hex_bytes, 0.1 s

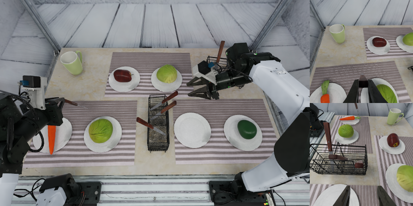R 132 507 330, -87 49 1, 0 -2 100, 40. L -309 469 261, 10 53 85, 100 -5 -8, 16. Camera 712, 0 88 47, 100 0 0

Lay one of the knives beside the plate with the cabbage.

8067FC7FF7F880E8009227A17B68508408197E4E0E
